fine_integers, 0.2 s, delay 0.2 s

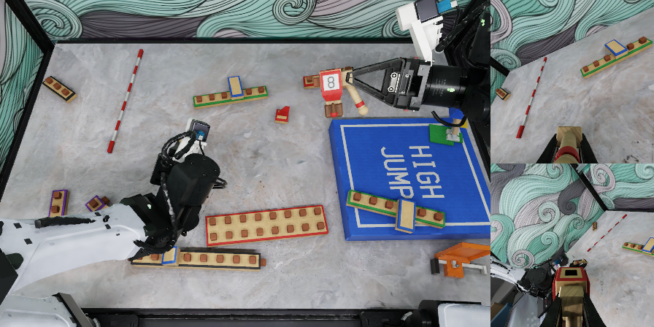R 347 -157 316, 25 96 -13, 68 -27 -68, 21. L 336 135 117, 91 13 -40, -5 -91 -42, 21. Camera -3 7 717, 45 0 -89, 0 -100 0
34685,-15690,31647,-16986,-4870,-7927,2061,33639,13499,11690,-23492,3840,-14858,2083

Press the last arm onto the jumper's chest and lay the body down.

32469,-10728,28947,-17790,-2831,-3651,796,30400,9140,16373,-21193,8298,-16863,800
